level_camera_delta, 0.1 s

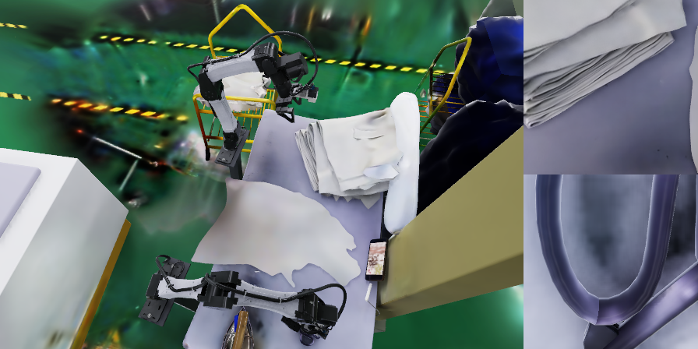R 117 1122 90, -6 100 0, -56 -3 -82, 22. L 134 824 762, 44 88 -17, -33 -2 -95, 92. Camera 1143, 1 86 51, 100 -1 0

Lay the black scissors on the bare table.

R504498496500499497478 L500500500
